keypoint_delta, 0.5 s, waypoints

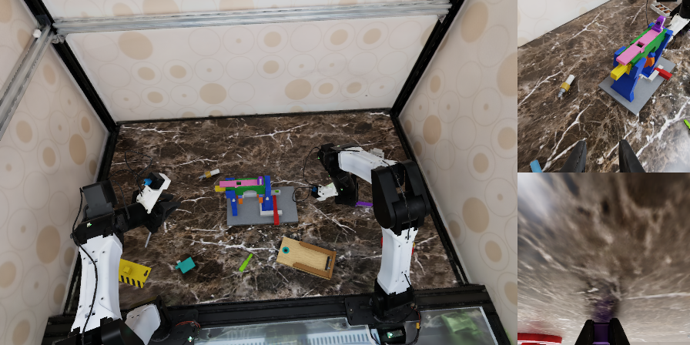R 311 911 470, 43 90 -9, 19 0 98, 12. L -233 727 376, 60 52 61, 72 -1 -69, 28. Camera 927, 0 84 54, 100 0 0

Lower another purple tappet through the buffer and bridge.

R500462499502499512497499489 L500500500497500503503500497
